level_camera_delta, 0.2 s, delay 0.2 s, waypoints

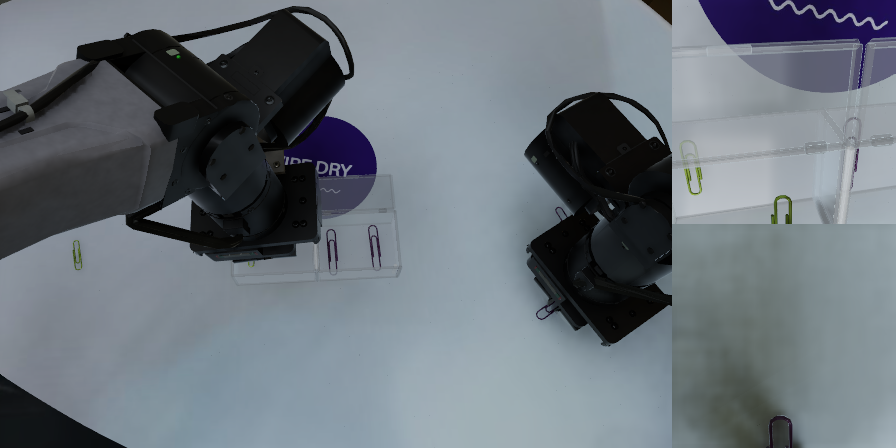R 217 554 134, 1 100 -2, 54 -2 -84, 9. L -48 513 179, 18 98 0, 98 -18 5, 7. Camera 567, 0 93 36, 100 0 0

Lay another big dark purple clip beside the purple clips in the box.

R499466502501500500495 L506527501500499501496
